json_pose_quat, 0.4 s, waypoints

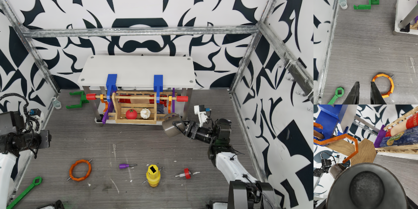R 319 -170 228, 46 88 -9, 39 -29 -87, 81. L 268 366 223, 57 6 -82, 9 -100 -1, 18. Camera -110 -83 889, 63 0 -77, -1 -100 -1
{"right": {"position": [0.319, -0.170, 0.228], "rotation": [0.594, -0.738, -0.006, -0.320], "gripper": 0.081}, "left": {"position": [0.268, 0.366, 0.223], "rotation": [0.017, -0.952, -0.044, -0.301], "gripper": 0.018}}

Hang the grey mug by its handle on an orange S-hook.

{"right": {"position": [0.323, -0.170, 0.240], "rotation": [0.588, -0.732, -0.021, -0.343], "gripper": 0.041}}
